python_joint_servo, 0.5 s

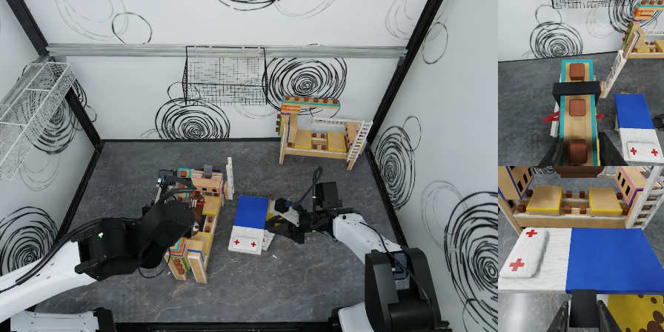R joints 6 82 43 -22 -55 -60, 276 -135 130, 18 84 -51, 98 -18 5, 24. L joints -64 68 72 -50 -47 -36, 236 101 321, 87 -11 -47, -13 -99 0, 32. Camera -131 -49 897, 64 -2 -77, -1 -100 1
right.servo_j([0.110, 1.436, 0.749, -0.385, -0.964, -1.039])
right.gripper.move(0.024)
left.servo_j([-1.110, 1.180, 1.264, -0.869, -0.829, -0.635])
left.gripper.move(0.032)

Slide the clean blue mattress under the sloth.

right.servo_j([0.109, 1.411, 0.724, -0.416, -1.034, -1.036])
right.gripper.move(0.000)
left.gripper.move(0.000)
